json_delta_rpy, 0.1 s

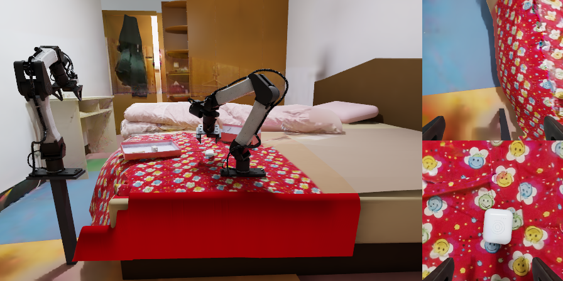R 184 -260 94, 52 2 -85, 0 -100 -2, 75. L 275 455 307, 47 0 -88, -2 -100 -1, 94. Camera -961 -251 404, 97 -2 -26, -2 -100 0

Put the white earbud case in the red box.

{"right": {"position": {"x": 0.1, "y": -0.1, "z": -0.3}, "rotation": {"roll": 0.1, "pitch": 0.2, "yaw": 0.1}, "grip": 0.81}}
